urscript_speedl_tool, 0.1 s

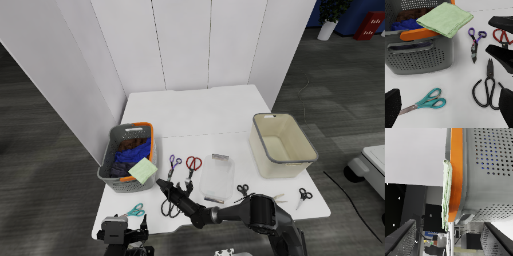R -157 738 342, -79 5 62, 6 100 -2, 63. L -247 685 190, -3 53 85, 100 7 -1, 100. Camera 936, -2 73 69, 100 3 0

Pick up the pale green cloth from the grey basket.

speedl(in_tool([-0.007, -0.003, 0.029, 0.00, 0.00, 0.00]), a=5) # right
rq_move(94) # right
speedl(in_tool([0.000, 0.000, 0.000, 0.00, 0.00, 0.00]), a=5) # left
rq_move(0) # left
